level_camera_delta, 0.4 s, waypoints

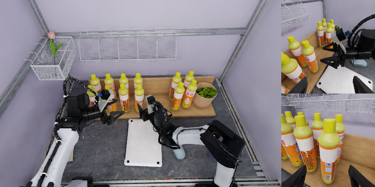R 19 709 517, -44 8 89, 90 0 44, 73. L -103 605 419, 83 29 47, 49 -1 -87, 76. Camera 898, 0 77 64, 100 0 0

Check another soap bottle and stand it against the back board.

R501509500497500497501 L500500500500500500501
